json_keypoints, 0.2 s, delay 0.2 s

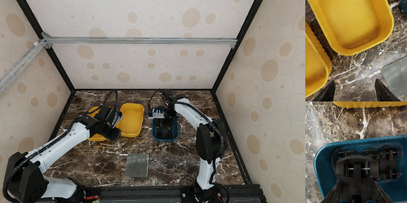R 352 -129 111, 6 22 -97, 99 -14 3, 49. L 281 147 133, 33 -18 -92, -49 -87 0, 62. Camera -116 -44 866, 65 -2 -76, -2 -100 2
{"right": {"points": [344.2, -155.8, 227.5, 317.6, -123.8, 109.7, 386.0, -133.7, 111.9]}, "left": {"points": [240.4, 168.8, 244.1, 260.4, 110.8, 133.1, 300.6, 182.4, 133.3]}}

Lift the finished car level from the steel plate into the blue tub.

{"right": {"points": [362.0, -173.9, 187.1, 332.1, -142.7, 70.6, 396.4, -146.2, 70.9]}, "left": {"points": [240.1, 168.8, 243.9, 260.0, 110.6, 132.8, 300.6, 182.8, 133.1]}}
